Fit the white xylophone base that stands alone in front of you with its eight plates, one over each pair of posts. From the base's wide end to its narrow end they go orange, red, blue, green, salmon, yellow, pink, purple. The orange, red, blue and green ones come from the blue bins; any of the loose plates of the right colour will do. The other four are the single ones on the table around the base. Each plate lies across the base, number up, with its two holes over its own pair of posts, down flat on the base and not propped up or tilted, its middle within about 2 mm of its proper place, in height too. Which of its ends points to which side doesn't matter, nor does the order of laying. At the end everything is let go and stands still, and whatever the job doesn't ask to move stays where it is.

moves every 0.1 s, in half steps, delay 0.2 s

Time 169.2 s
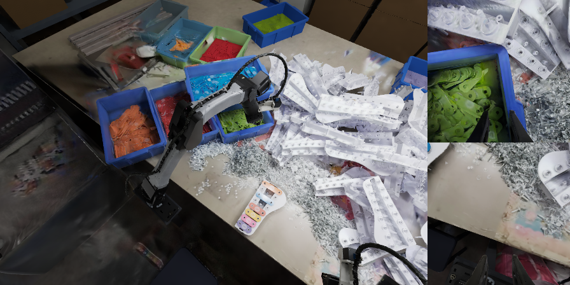C560 R582671240510592539597500474029 L546679383541591506518498402024

L509488528505494494500
L511480522506496491500
L513478520506496491500
L512482519506496491500
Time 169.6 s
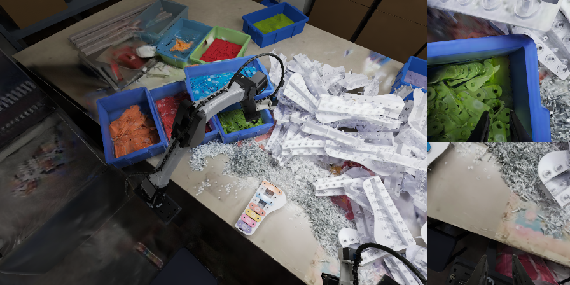C560 R582671240510592539597500474029 L545682386539592506520498402024

L512482519506496491500
L510482517506496491500
L510482517506496491500
L510482517506496491500
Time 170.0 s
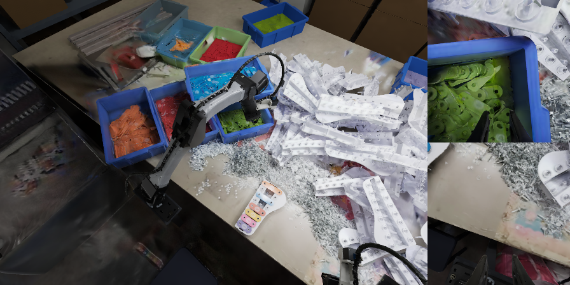C560 R582671240510592539597500474029 L545681386539592506520498402024

L510482517506496491500
L510482517506496491500
L510482517506498491500
L511484514504498492500
L509486508504500495500
L509486506504500495500
L507492502
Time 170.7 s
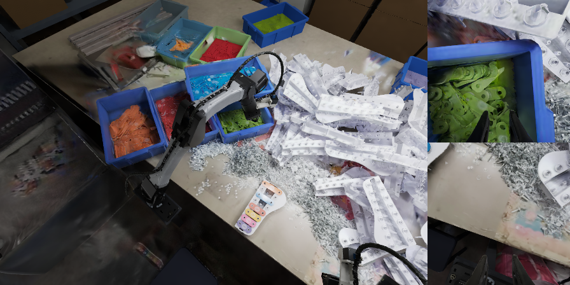C560 R582671240510592539597500474029 L545681388540591508522499402024

L506494501
L506496501
L506496501
L504496499
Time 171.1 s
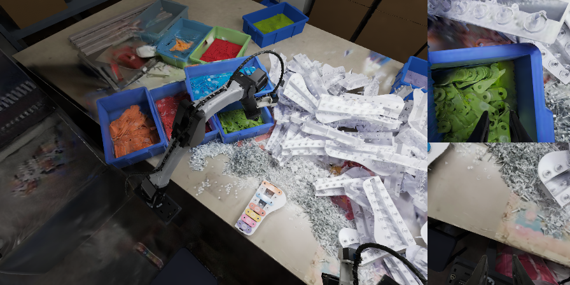C560 R582671240510592539597500474029 L546680388541591509522499402024

L504496499
L504496499
L504496499
L504496499
L504496499
L504496499
L504496499
L502496499
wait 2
L502510496500498500495
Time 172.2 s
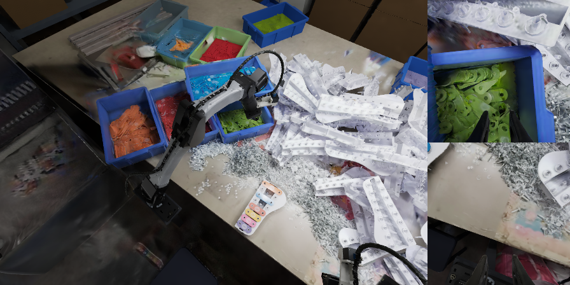C560 R582671240510592539597500474029 L546680389542590509522500402024

L501522494501494502495
L500538497501490502494
L500534503504486499500
L504514512509486496500
L506496518510486493500
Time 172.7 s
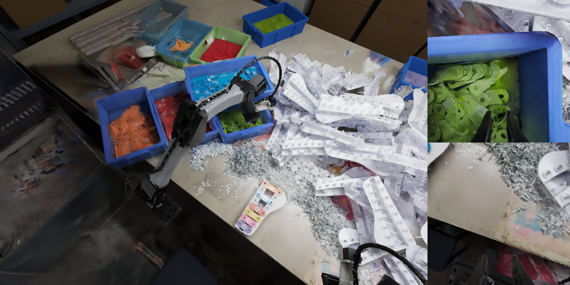C560 R582671240510592539597500474029 L544688388538592508525498403018

L509478523511488492500
L508476521508490491500
L504482515506490495500
L501490512505492496500
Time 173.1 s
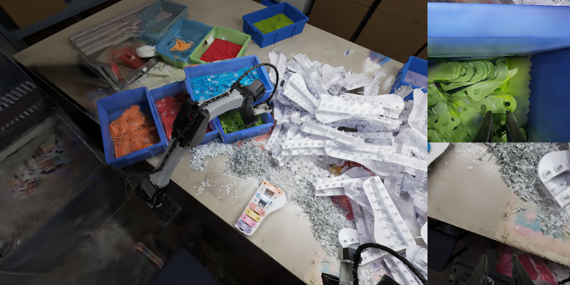C560 R582671240510592539597500474029 L545693390538592512532499405017

L498496511503492498500
L496500511502492499500
L494502512502492499500
L494502509502494499500
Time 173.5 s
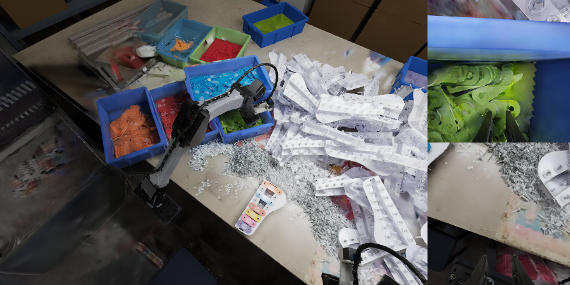C560 R582671240510592539597500474029 L545693391539591514535499406017

L493502508
L494498505
L496496505
L495496504
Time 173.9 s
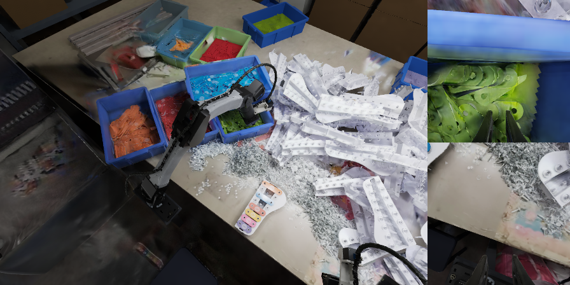C560 R582671240510592539597500474029 L545694392539591514537499407017

L495496504
L495496504
L495496504
L495496504
L495496504
L495496504
L495496504
L495496504
L495496504
L497496502
L497496500
L499496498
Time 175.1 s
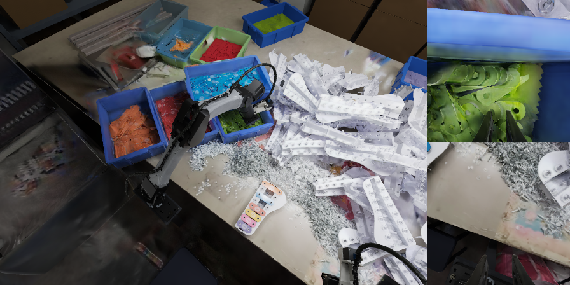C560 R582671240510592539597500474029 L545694393539591515538499407017

L499496498
L500492500
L501490502
L501492502
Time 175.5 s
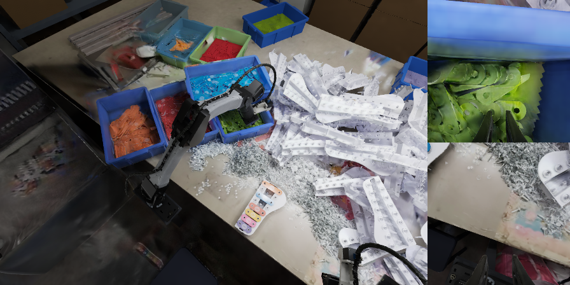C560 R582671240510592539597500474029 L544695393538591515538499407017

L501490502
L500490500
L500490500
L501492502
L501492502
L501492502
L501494502
L500496500
L500500500500500500500
L498502501
L498502501
L500506500498500501500
L499508498
L499510498
L499514498497500502500
L499516498
L499518498
L499520498
L498524497495500504500
L498526497495500504500
L498530497494500505500
L498532497494500505500
L498534497495500506500
L498536497495500506500
L496538495493500508500
L496538495492500506500
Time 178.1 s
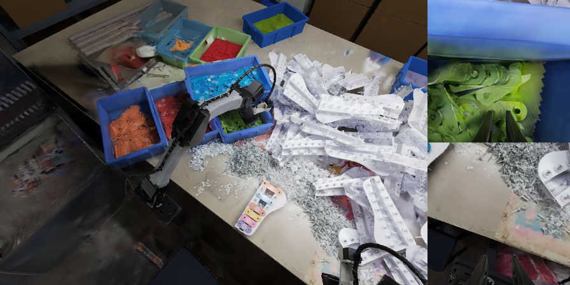C560 R582671240510592539597500474029 L544695393538591515538499407017

L498536497494500505500
L498530497494500505500
L498530497494500505500
L498530497494500505500
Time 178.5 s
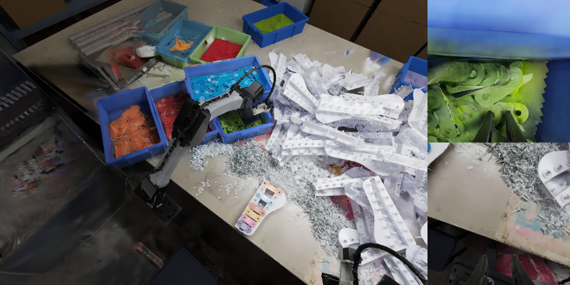C560 R582671240510592539597500474029 L544697393537592514538499407017

L498530497494500505500
L498530497494500505500
L500500500500500500500
L500500500
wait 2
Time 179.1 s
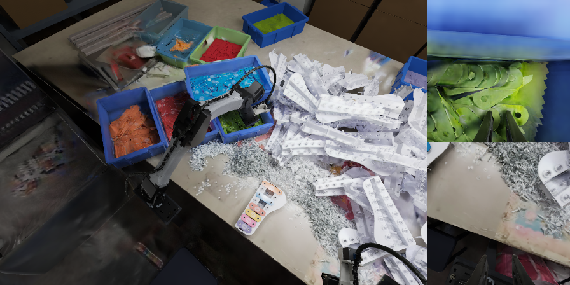C560 R582671240510592539597500474029 L545697392537592514538498407017

L497502500
L496506498
L496506498500500500495
L496506498500500500495
L496506498500500500495
L495506496498500501495
L495506496498500501495
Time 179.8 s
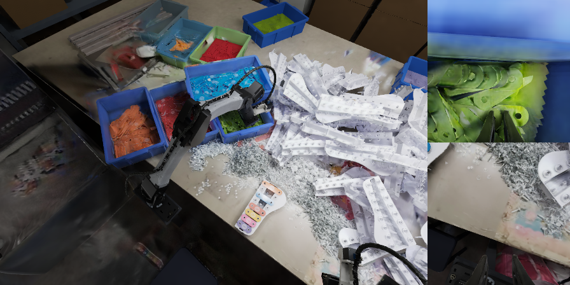C560 R582671240510592539597500474029 L545697393538592514538499407012

L493506498498500501495
L493506498498500501495
L493506498498500501495
L493506498498500501495
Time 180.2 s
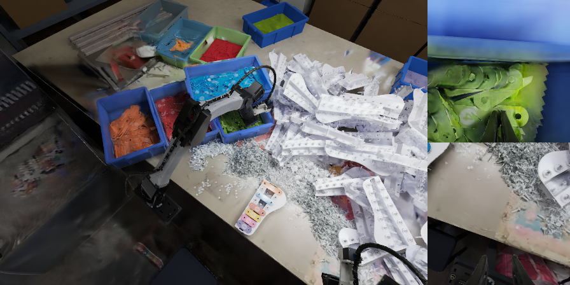C560 R582671240510592539597500474029 L545697393538591514537499407006

L493506498498500501508
L493506498
L493506498
L493506498
L500500500500500500500
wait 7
L500496500
L500494497
L501482494500500503500
L501472492
L503452480499498506500
L511434474
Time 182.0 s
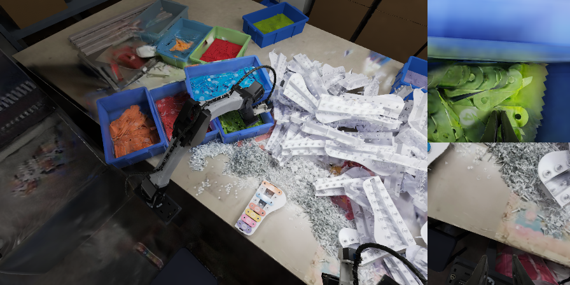C560 R582671240510592539597500474029 L544697392537592513538498407007

L517414465
L521402457506500495500
L520384453509502488500
L518360457511504482500
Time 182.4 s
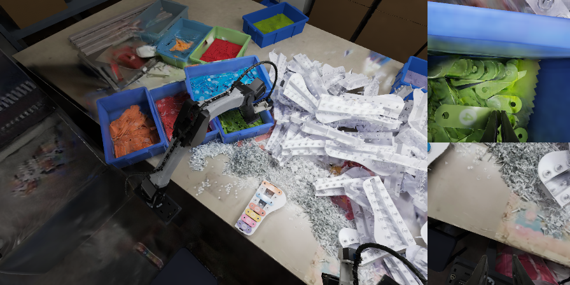C560 R582671240510592539597500474029 L544692391535593513540498408007

L507356445515500479500
L498368430513498478500
L483408400511494482500
L484438385512494483500
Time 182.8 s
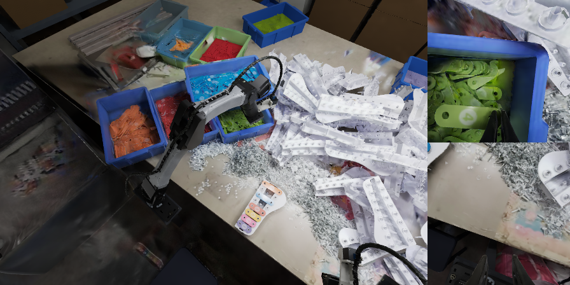C560 R582671240510592539597500474029 L544679383538591515540498408007

L485454382514492485500
L487456392515488484500
L488452404516486481500
L486454408516484481500
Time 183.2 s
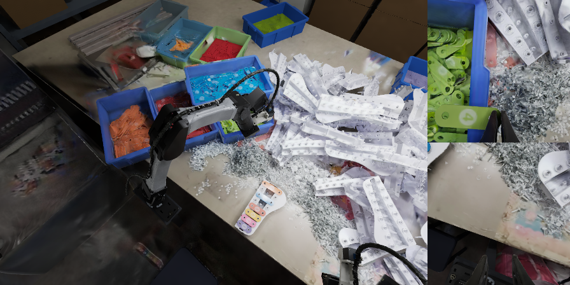C560 R582671240510592539597500474029 L538679364537592515541498409007

L484456405516484481500
L482460399514482482500
L477468392513482480500
L475474389513480480500
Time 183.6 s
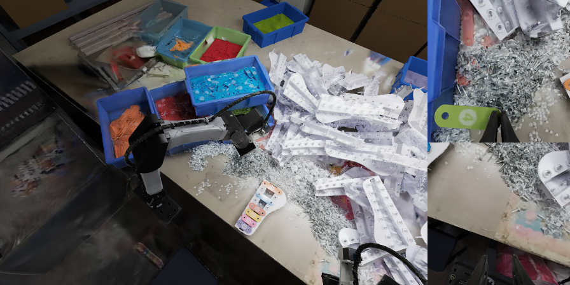C560 R582671240510592539597500474029 L532679346537591520545501411007

L471490390511478482500
L473504393511476482500
L473516396510476483500
L473520396510474483500
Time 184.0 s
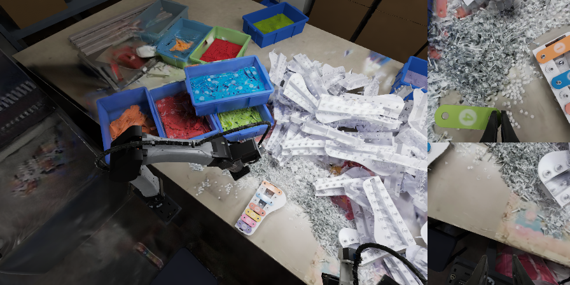C560 R582671240510592539597500474029 L526682325537590525549504413007

L475518399508474481500
L475516399509472478500
L478518409506472478500
L479526418506474481500
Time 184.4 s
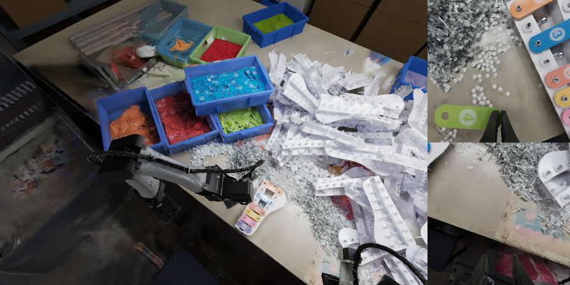C560 R582671240510592539597500474029 L519691304535589530553507415007

L486538448505476484500
L491546467505480486500
L500534487505484486500
L509522496504488485500
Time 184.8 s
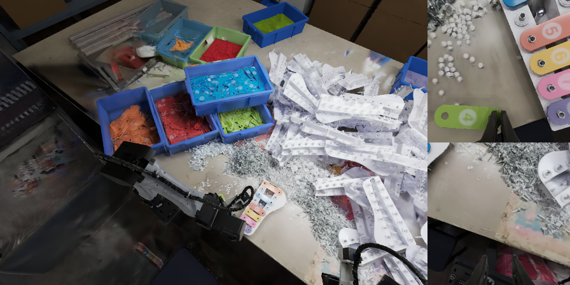C560 R582671240510592539597500474029 L514699290536587534558507419007

L515506496504492485500
L513498498503496488500
L508494497504500492500
L503494498504502495500
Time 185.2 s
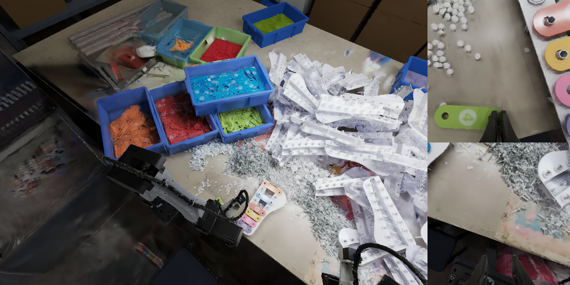C560 R582671240510592539597500474029 L514704290537585537564505423007

L502494499505502496514
L499494498503502498509
L499496498
L499496498
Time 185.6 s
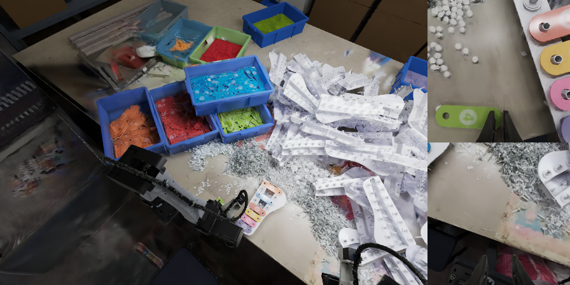C560 R582671240510592539597500474029 L515704290539585537564504424015

L497494500
L496496498
L496494498
L496480498
L497468500
L496462501503514500523
L498458501502526499523
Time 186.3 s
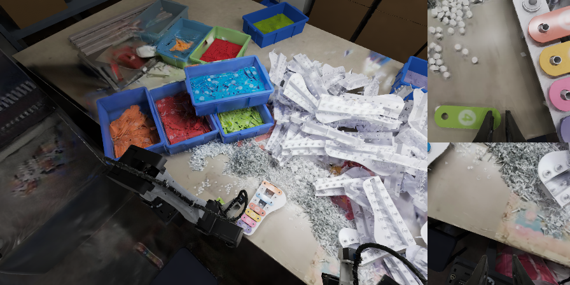C560 R582671240510592539597500474029 L515704290539584537564504424016

L499458498499542498512
L497468502500552500500
L497476502498558501500
L502478496498562501500
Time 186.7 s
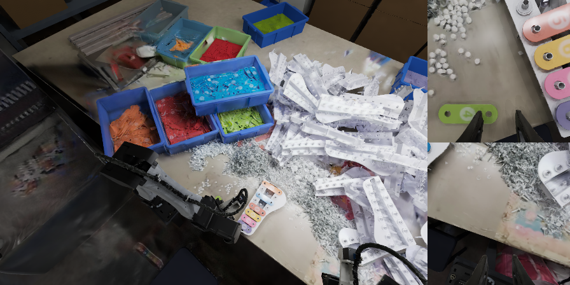C560 R582671240510592539597500474029 L514701291541585533556505417038

L507476492497564500500
L507476490498566497500
L506476488498568497500
L506474488498568497500
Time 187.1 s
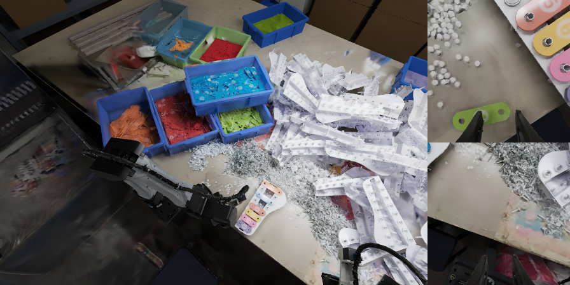C560 R582671240510592539597500474029 L512701293544588521535505406038

L506474488498570497500
L505474486498570497500
L502476486498570497500
L499476486499570496500
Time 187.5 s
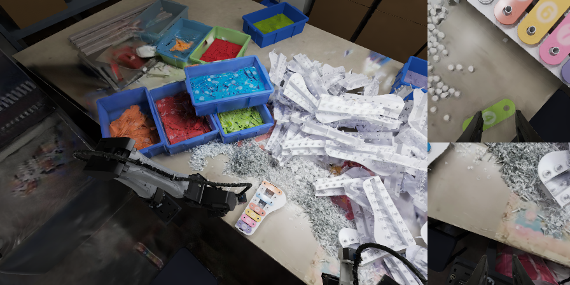C560 R582671240510592539597500474029 L511700295544589506508503400038

L498474487499570496500
L498472487499570496500
L500468487498570494500
L505464486498570494500
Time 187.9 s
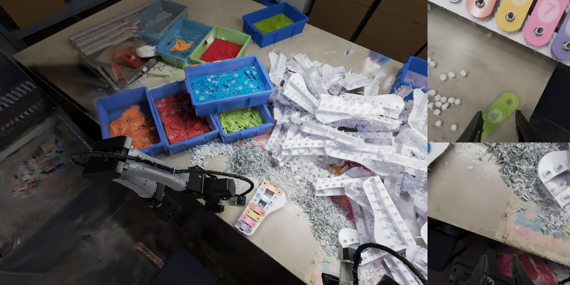C560 R582671240510592539597500474029 L510701296541591493481501402038

L506466488498570494500
L502472489499572496500
L497474490500570497500
L496474488500570497500
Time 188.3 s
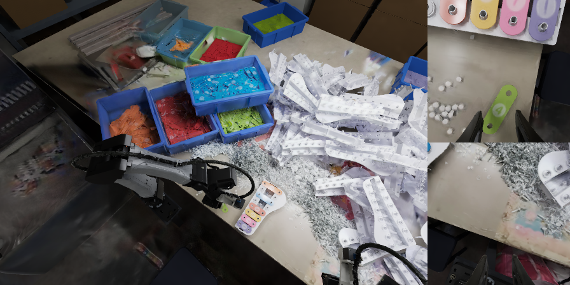C560 R582671240510592539597500474029 L509699297535591480452499413038

L496474488498568497500
L496474491498566497500
L494484489498552497500
L495492486496542495500
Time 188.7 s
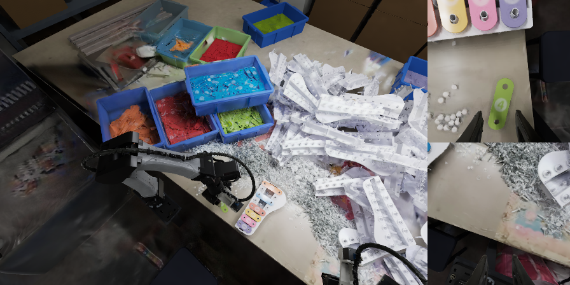C560 R582671240510592539597500474029 L508698298527592472431498427038

L498492484496528495500
L502488486495518494500
L505484486495512494500
L506482488495510494500
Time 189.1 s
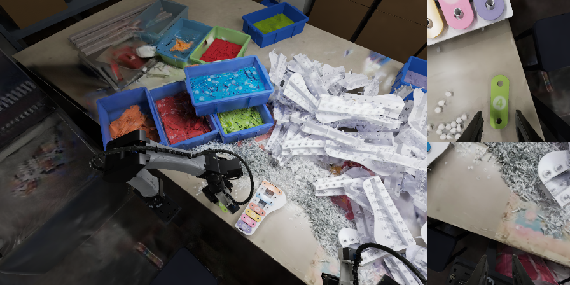C560 R582671240510592539597500474029 L507700298521593469420498440038

L506482488495508494500
L506482488495508494500
L506482488494506495500
L506482488494506495500
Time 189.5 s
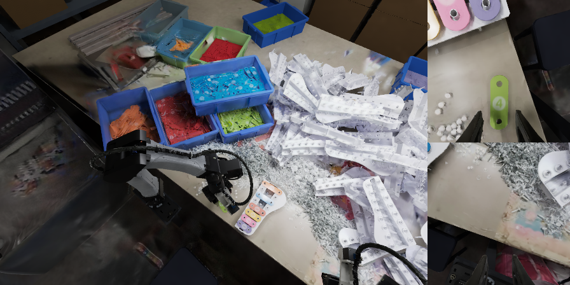C560 R582671240510592539597500474029 L507699298521592469419499441038

L506482488494506495500
L504482489496506495500
L504484489496506495500
L504482489496506495500
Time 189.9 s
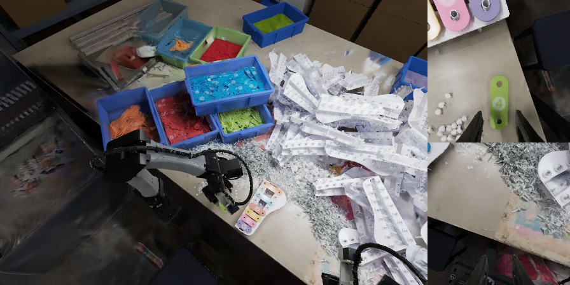C560 R582671240510592539597500474029 L507699298521592468419499441038

L504484489496506495500
L504484489496506495500
L504484489496506495500
L504482489496506495500
L504482489496506495500
L504484489496506495500
L507484490496506495500
L507484490496504495500
L507484490496504495500
L507484490496504495500
L507484490496504495500
L507484490496504495500
L507484490496504495500
L507484492496504495500
L506486495
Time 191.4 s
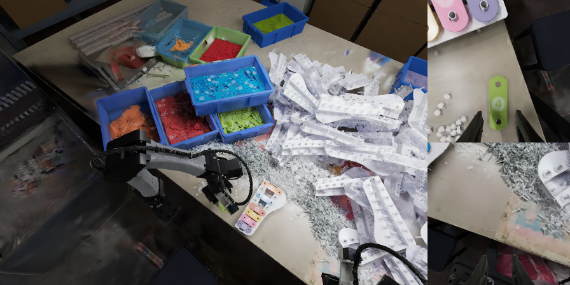C560 R582671240510592539597500474029 L507699297521592467419498442038

L503488498
L500492497
L502492499
L502492499
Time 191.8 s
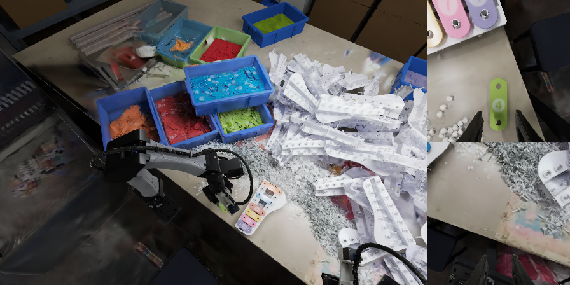C560 R582671240510592539597500474029 L508698297522592466418498443038

L502492499
L498502504
L496512508
L494518509498502497500
L490526507
L491530504
L492532503
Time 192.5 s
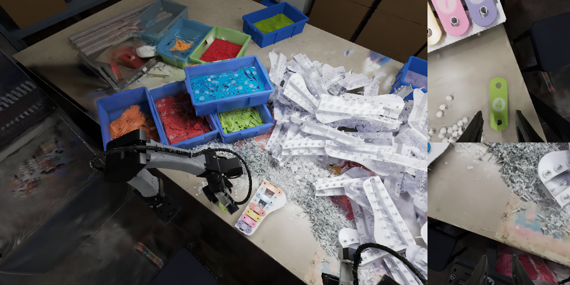C560 R582671240510592539597500474029 L508699297522591465418499443038

L494532502
L494526502
L493520500
L488520501
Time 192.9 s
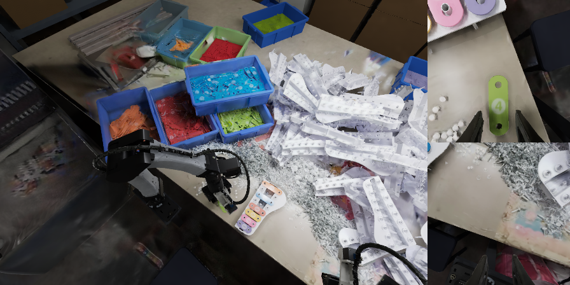C560 R582671240510592539597500474029 L507702298522591465417499444038

L486520501
L484522502
L486520501
L490516500498500501495
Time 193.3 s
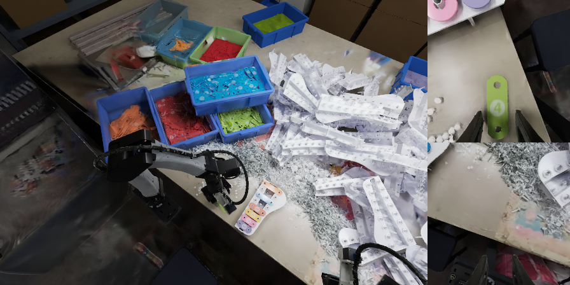C560 R582671240510592539597500474029 L506704298523591465417499444038

L490516500498500501495
L491514502500500503492
L490514500500500503492
L490514500500500503492
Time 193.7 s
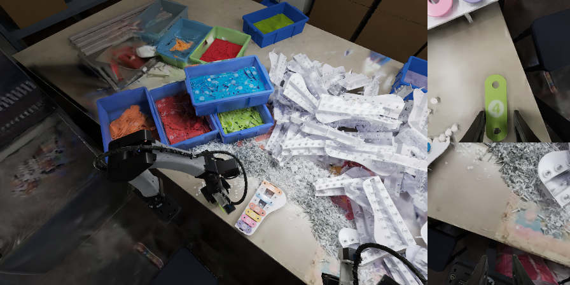C560 R582671240510592539597500474029 L506704298523591465417499444033

L490514500500500503492
L487514500500500503492
L487514500500500503492
L487514500501500504495
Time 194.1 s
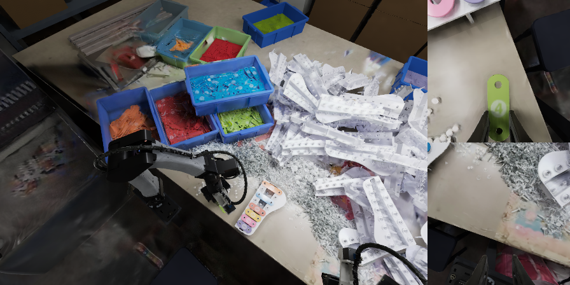C560 R582671240510592539597500474029 L506704298524590465417500444023

L487514500501500504495
L487514500501500504506
L487516500
L487516500
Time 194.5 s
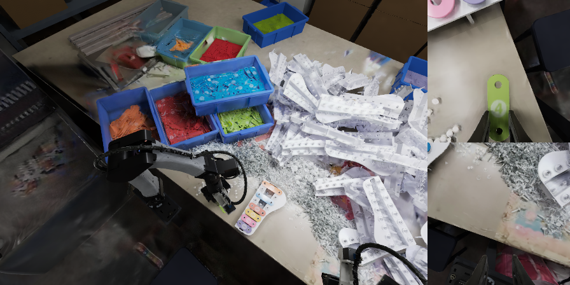C560 R582671240510592539597500474029 L506704298524590465417500444023

L487518500
L500500500500500500500
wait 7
L500496500
L500494500
L500482500
L503470500
L503446500
L500428500
L502408499
L503398498498496501500
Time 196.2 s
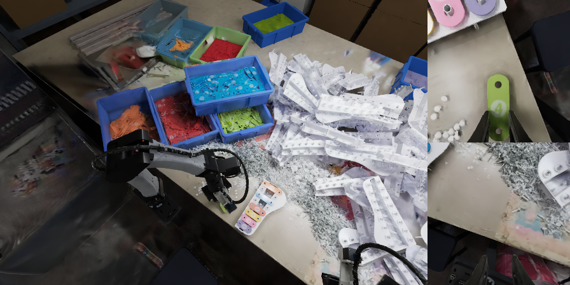C560 R582671240510592539597500474029 L508700298524590465417500444023

L535422497495486504500
L566452496492476503500
L596486496489466506500
L615508494488460504500
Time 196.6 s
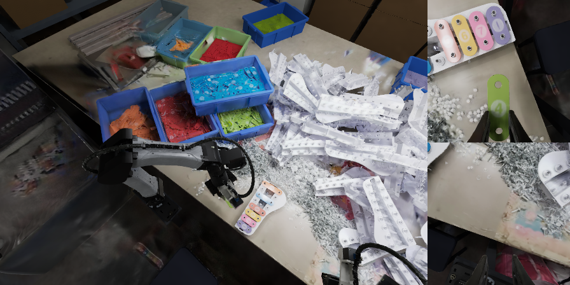C560 R582671240510592539597500474029 L515684299530589466420504440023

L626508499490458500500
L631502502491456494500
L618510505494462492500
L598526504497466492500
